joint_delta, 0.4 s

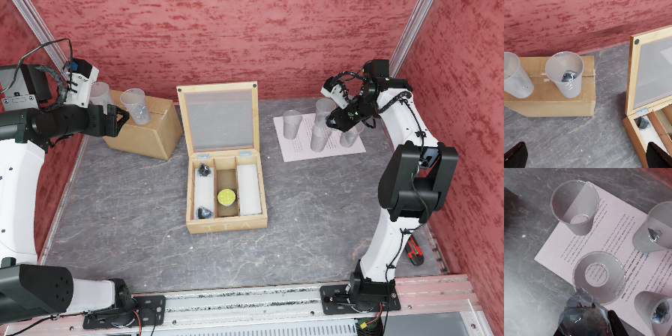R joints -7 112 103 -56 -24 -40, 474 -296 170, 43 35 -83, 62 -79 -1, 26. L joints 8 81 93 -53 22 16, 382 296 335, 75 -26 -61, -32 -95 2, 93. Camera -114 -22 821, 55 -2 -83, -5 -100 -1

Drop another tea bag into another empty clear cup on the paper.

R491505513519476511474 L500500497507501502501
